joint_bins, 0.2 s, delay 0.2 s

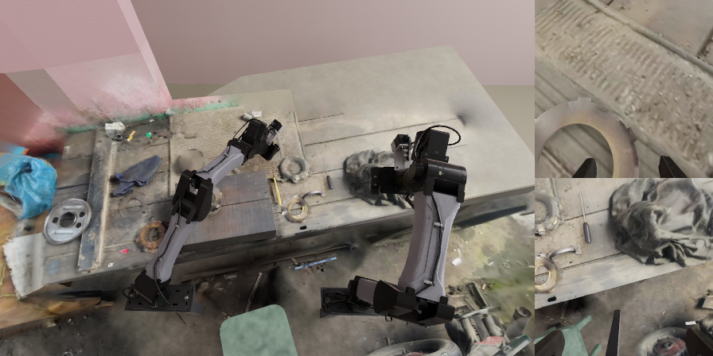R joints -14 76 98 -85 -4 -11, 270 -362 299, 44 -2 -90, -4 -100 0, 92. L joints -29 154 133 -23 10 9, 579 -47 28, 53 -49 -69, -68 -73 0, 47. Camera -95 -46 976, 48 2 -87, 2 -100 -1

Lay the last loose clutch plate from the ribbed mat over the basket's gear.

128 128 128 128 128 128 255 128 128 125 129 128 128 132
